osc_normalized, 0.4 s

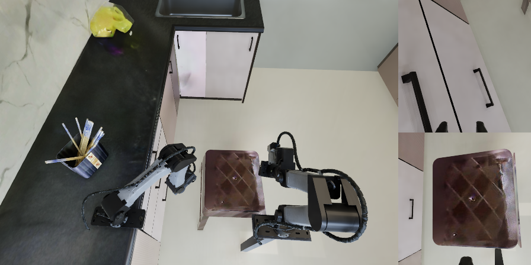R 253 -272 -5, 52 21 -83, 0 -97 -24, 0. L 292 155 -299, 57 25 -78, -32 -81 -49, 24. Camera -158 -16 907, 54 4 -84, 6 -100 -1

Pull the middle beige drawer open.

[0.000, 0.000, 0.000, 0.000, 0.000, 0.000, 1.00, 0.014, 0.043, -0.006, -0.028, -0.067, 0.147, 0.51]
